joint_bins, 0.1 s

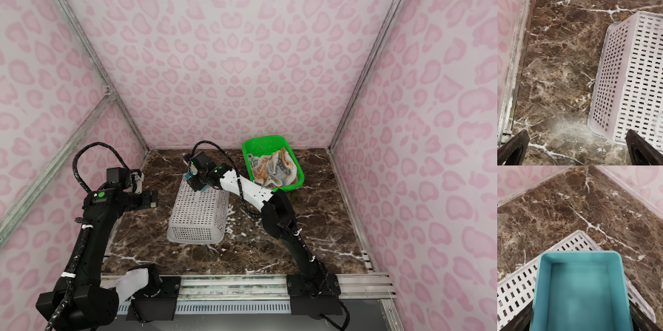R joints 50 132 124 -36 0 -1, 401 168 173, 45 54 -71, 76 -64 0, 75. L joints 10 62 65 -62 0 1, 260 346 214, 45 7 -89, 15 -99 -1, 96. Camera -120 -61 904, 63 0 -78, -1 -100 0

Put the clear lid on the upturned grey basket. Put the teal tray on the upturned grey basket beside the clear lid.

128 128 128 128 128 128 183 128 128 128 128 128 128 255
